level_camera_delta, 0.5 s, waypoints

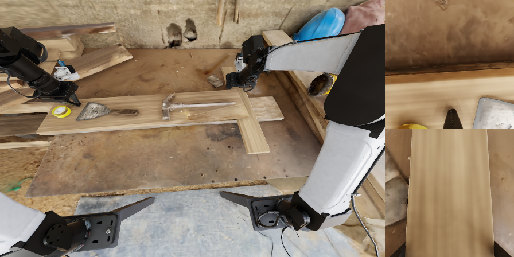R 237 419 462, 3 87 49, 100 -6 6, 80. L -455 383 292, -1 100 6, 100 1 4, 0. Camera 451, 3 90 44, 100 -4 0

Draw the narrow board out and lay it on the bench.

R545485508502513489459 L500528490492499498500
